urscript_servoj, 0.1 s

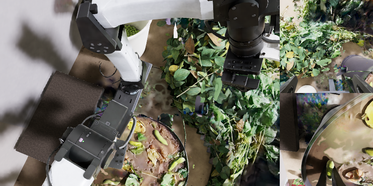R joints 82 81 66 -76 0 -17, 31 -3 330, -1 -1 -100, 99 15 -1, 11. L joints 14 77 96 -83 6 12, 277 277 494, 45 0 -89, -1 -100 0, 95. Camera 119 20 962, -10 25 -96, 94 35 -1
servoj([1.4333, 1.4197, 1.1587, -1.3253, -0.0033, -0.2983]) # right
rq_move(226) # right
servoj([0.2365, 1.3518, 1.6800, -1.4497, 0.1082, 0.2126]) # left
rq_move(0) # left

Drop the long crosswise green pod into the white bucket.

servoj([1.4362, 1.4206, 1.2400, -1.4063, 0.0064, -0.2966]) # right
rq_move(229) # right
